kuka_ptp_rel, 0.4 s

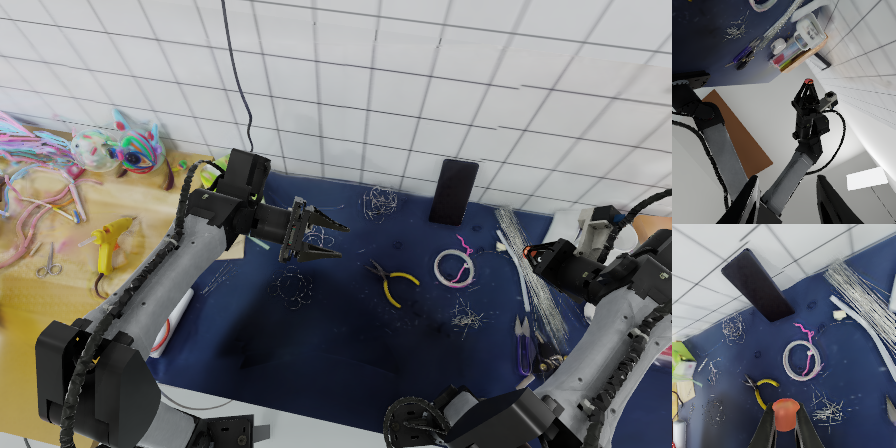R joints -54 76 69 -63 -40 -11, 248 -392 219, 67 15 -72, -38 -77 -52, 15. L joints -22 98 79 -42 73 -82, 282 -57 253, -23 -94 -25, 73 -34 59, 42. Camera 24 -33 819, 46 -4 -89, -8 -100 0

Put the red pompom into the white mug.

R: PTP_REL {A1 0.28, A2 11.72, A3 11.58, A4 -0.78, A5 9.30, A6 1.79}
R: GRIP(12.8)
L: PTP_REL {A1 0.65, A2 0.39, A3 0.84, A4 -2.01, A5 0.18, A6 1.42}
L: GRIP(41.6)
